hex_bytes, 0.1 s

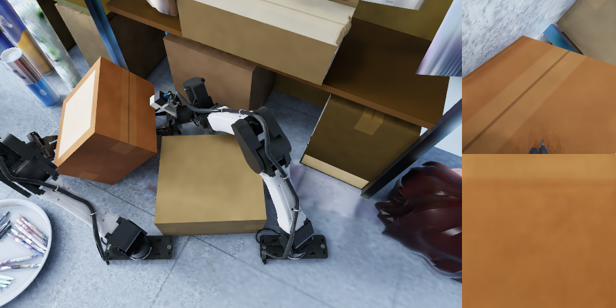R -246 752 535, -96 24 -12, -12 -1 99, 65. L -534 784 503, 61 29 74, -42 -67 61, 0. Camera 890, 1 87 49, 100 -1 0

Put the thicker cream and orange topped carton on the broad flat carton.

8097FF8018008008004BE7EE80F7FA800800800FFF
